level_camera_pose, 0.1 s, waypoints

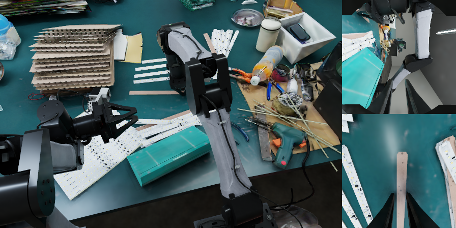R 40 703 619, 20 98 0, -1 0 -100, 25. L -104 533 385, 95 1 32, 0 -100 2, 28. Camera 717, -1 81 59, 100 1 0
R510676405520598500499500400025 L474633346595501532500400502028

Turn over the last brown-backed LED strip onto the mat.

R509668405519598506500506400012 L474633346595501532500400502029
